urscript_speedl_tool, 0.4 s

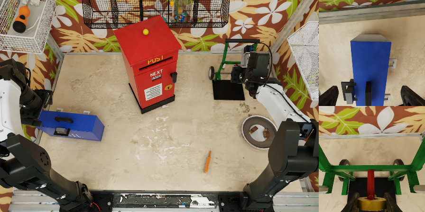R 333 705 526, 3 66 75, 100 0 -4, 35. L -449 676 311, -9 100 1, 11 0 99, 92. Camera 855, -1 89 45, 100 2 0

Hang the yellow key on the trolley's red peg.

speedl(in_tool([0.017, 0.002, 0.016, 0.00, 0.00, 0.00]), a=5) # right
rq_move(173) # right
speedl(in_tool([0.000, 0.000, 0.000, 0.00, 0.00, 0.00]), a=5) # left
rq_move(1) # left
